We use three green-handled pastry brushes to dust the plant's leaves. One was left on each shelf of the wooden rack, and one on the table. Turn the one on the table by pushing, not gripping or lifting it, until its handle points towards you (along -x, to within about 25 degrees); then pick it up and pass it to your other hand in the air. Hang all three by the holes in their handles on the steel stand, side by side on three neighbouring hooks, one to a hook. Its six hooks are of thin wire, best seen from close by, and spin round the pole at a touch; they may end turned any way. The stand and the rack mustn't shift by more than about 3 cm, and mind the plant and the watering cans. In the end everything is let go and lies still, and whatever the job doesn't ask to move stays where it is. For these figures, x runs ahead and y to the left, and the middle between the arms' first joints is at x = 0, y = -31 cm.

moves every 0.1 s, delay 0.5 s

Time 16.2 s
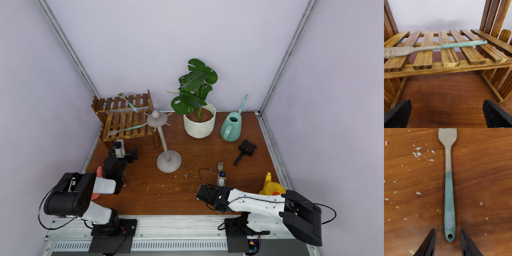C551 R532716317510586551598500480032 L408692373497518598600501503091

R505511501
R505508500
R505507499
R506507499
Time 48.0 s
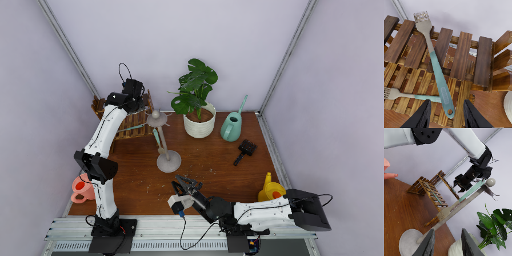C551 R481653310425486564550425543034 L424650406473572564591498541042

L496512502
L496505502
L496498502
L496498501
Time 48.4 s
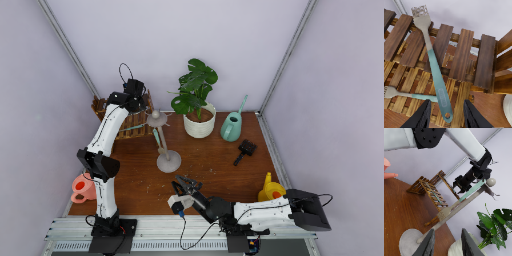C551 R481653310425486564550425543034 L425652406473574562591498542042

L495498501
L495499501
L496499500
L496498499
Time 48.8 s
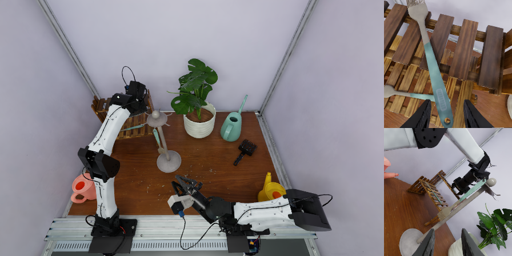C551 R481653310425486564550425543034 L425655406473575560591499542042

L497495499
L498494499
L498494499
L499494499
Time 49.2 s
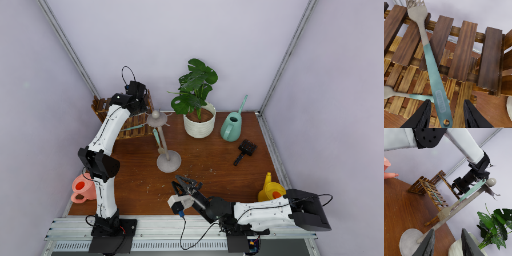C551 R481653310425486564550425543034 L424656407472575560591499542042

L499495498
L500495499
L500497499
hold
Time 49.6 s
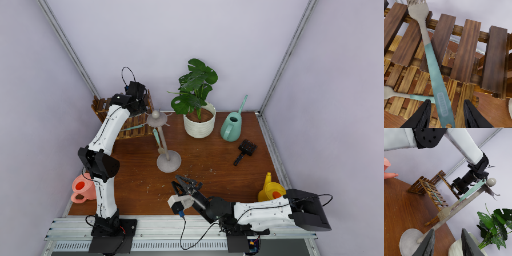C551 R481653310425486564550425543034 L424656407472575560590499543042

hold
hold
L500501500500500500460
L500501500500500500460
L500501500500500500480
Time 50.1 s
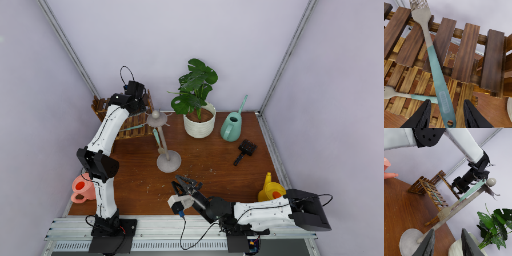C551 R481653310425486564550425543034 L424655407472574561590498543042

L500501500500500500486
L500501500500500500486
L500501500500500500486
hold
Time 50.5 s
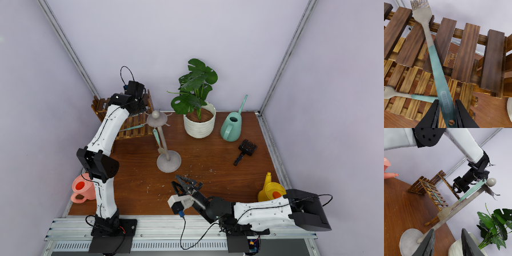C551 R481653310425486564550425543034 L424654407473574561590498543015

hold
hold
hold
L499490498503500502490
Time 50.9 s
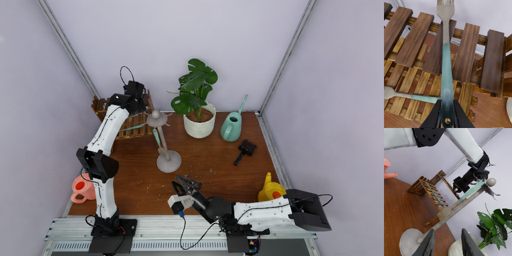C551 R481653310425486564550425543034 L424655407473574561590498543015

L497480495507500504490
L492465484509499501490
L487450474512499498490
L487451467510498493490
L488461462506498488490
L490476461501498485490
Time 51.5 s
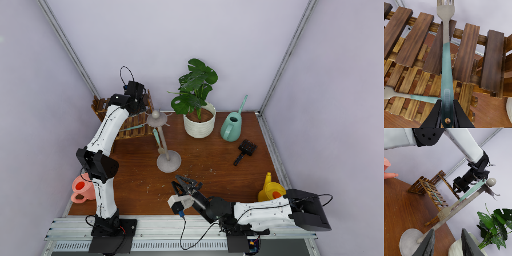C551 R481653310425486564550425543034 L423654405472574562590498543015

L496496473496500488490
L503504471493501487490
L507506467492502486490
L507503457492501484490
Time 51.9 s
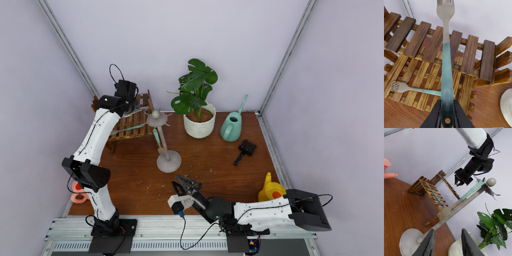C551 R481653310425486564550425543034 L419639396475568569589489544015

L505498463495501486490
L508496462495501486490
L511500461494501485490
L514505457492501484490
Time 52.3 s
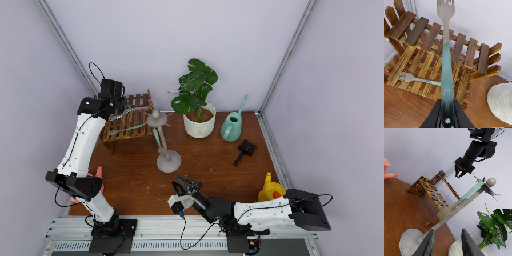C551 R481653310425486564550425543034 L418636387483572568587478545015

L512506465492501487490
L513505464492501487490
L516506463492502486490
L518509457490502485490
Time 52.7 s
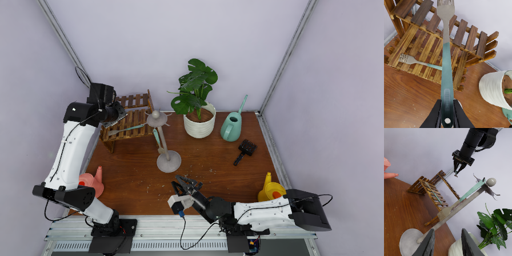C551 R481653310425486564550425543034 L419632374493574566583467546015

L516507464492502488490
L518506463492503488490
L520509462491504487490
L522512457489504486490
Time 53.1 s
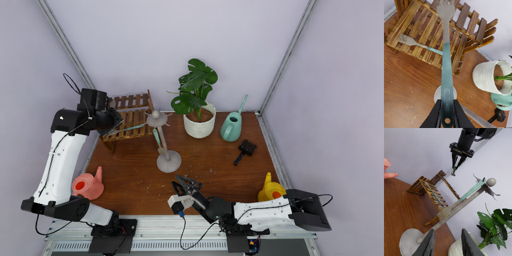C551 R481653310425486564550425543034 L422632363503578563578459548015

L519509465490503488490
L520509464490504488490
L520511463489504488490
L522515458487504487490
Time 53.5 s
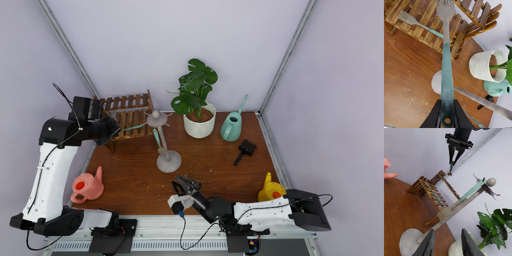C551 R481653310425486564550425543034 L425633349514580558572451550015

L519511465489504489490
L519511464489504489490
L520513463487505488490
L522516458485506487490
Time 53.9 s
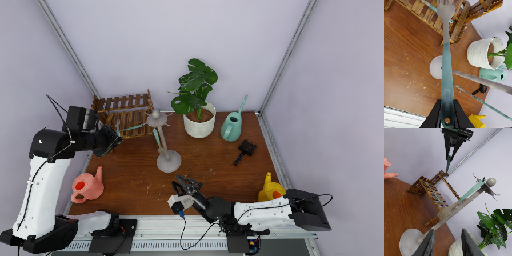C551 R481653310425486564550425543034 L429634340523581554568447551015

L518512466488505490490
L520512466487506489490
L522514465486507488490
L523516463484508488490
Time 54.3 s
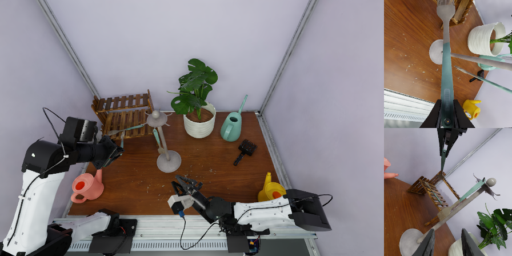C551 R481653310425486564550425543034 L434637328533582547564444553015

L528515462484510486490
L532513463483511484490
L528509473486510486490
L536504483488511484490
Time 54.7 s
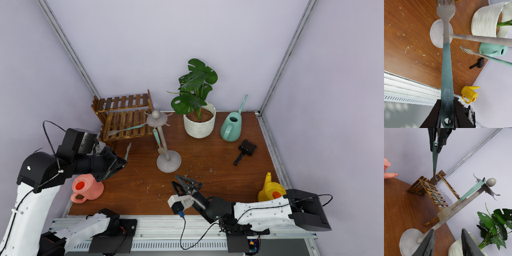C551 R481653310425486564550425543034 L439641316546582536560442555015

L544501489490514482490
L550497496493516480490
L548491503495515480490
L544486509498512482490
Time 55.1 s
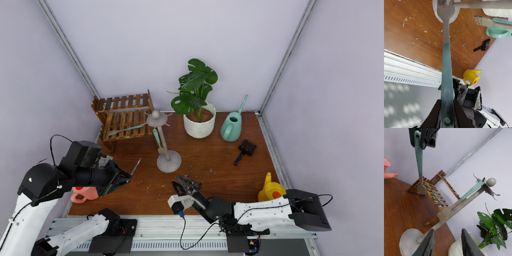C551 R481653310425486564550425543034 L445646304558579521558442557015

L536488508499511485490
L530489507500510488490
L525490506500508490490
L522491506500508491490
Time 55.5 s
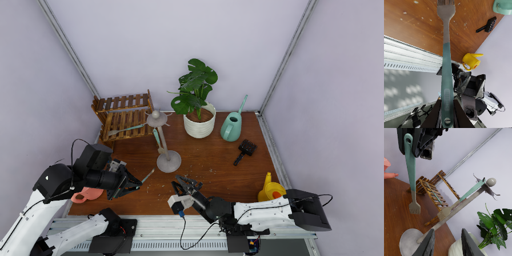C551 R481653310425486564550425543034 L455648302570571509556438555015

L519492504500507492490
L517494504500507493490
L516495504500506494490
L516495503500506494490
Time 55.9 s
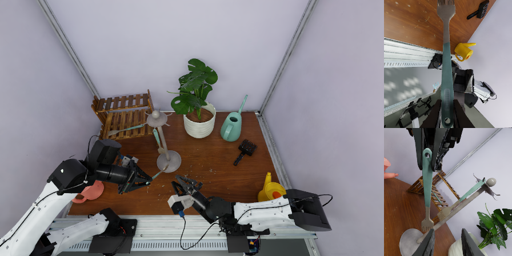C551 R481653310425486564550425543034 L463645306577563504553432551015

L515494503500507494490
L513495502500506495490
L511497500499506496490
L509497499500505497490
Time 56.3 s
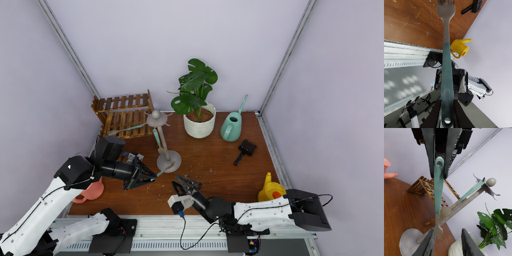C551 R481653310425486564550425543034 L467645308580560502551429549015

L508498498499505497490
L507498498499505498490
L507499498499505498490
L506499498499504498490
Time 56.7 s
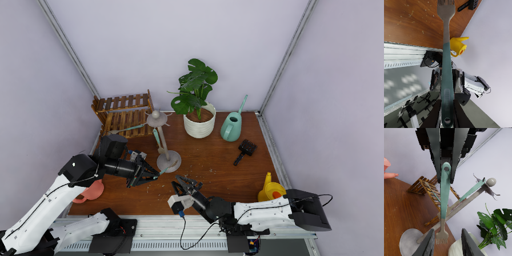C551 R481653310425486564550425543034 L469644309582557501550428548015

L504497498500503498490
L502497498
hold
hold
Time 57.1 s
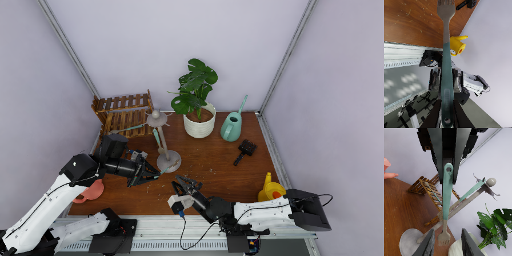C551 R481653310425486564550425543034 L470644309582557499550428547015

hold
hold
R495500506499499500500
R490500511498499501500
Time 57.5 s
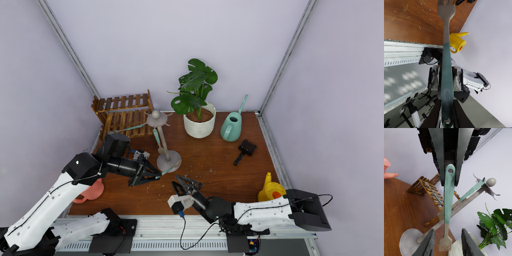C551 R481653310425486564550425543034 L471644309583555497550427546015

R485500515497499502500
R482497512497498503500
R482489509498497505500
R486486506499496506500
R487486505499497506500
R488488504500497505500
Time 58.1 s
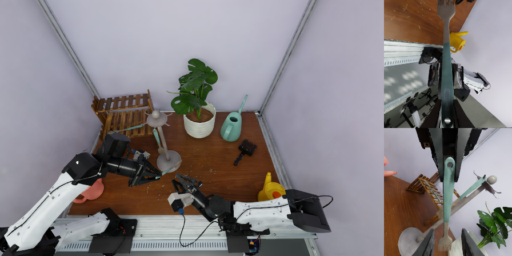C551 R480656313426489566549424543034 L471643309583555497550427546015

R487488503500497504500
R488488504500498504500
R488487504500498504500
R489489503500498504500
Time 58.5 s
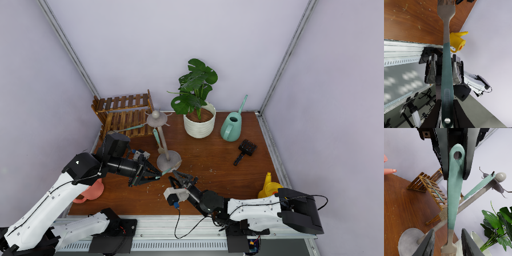C551 R477656317425489566550426545034 L471643309583555497550427546015

R492490502500498503500
R494491500500498503500
R495491500501499503500
R495491499501499503500
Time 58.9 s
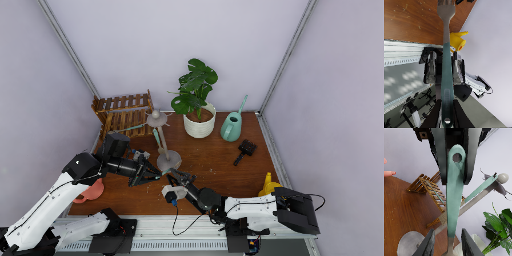C551 R474655318425489565550427546034 L471643309583555497550427546015

R495491499501499503500
R496492500
R497494500
R498498500
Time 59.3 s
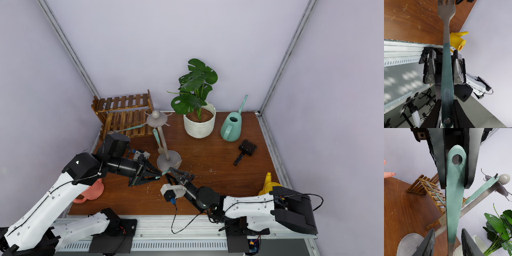C551 R474655319425489565550427546034 L471643309583555497550427546015

hold
hold
hold
hold
